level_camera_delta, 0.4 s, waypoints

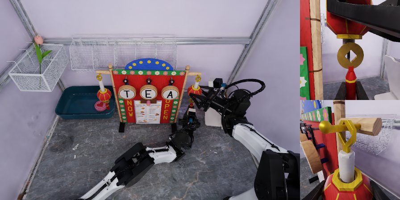R 217 510 512, -76 -1 65, 65 1 76, 60. L 214 612 495, 22 -33 92, 97 -3 -25, 15. Camera 817, 1 75 67, 100 -2 0

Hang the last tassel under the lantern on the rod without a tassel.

R501500501500501500487 L500510506499500503485
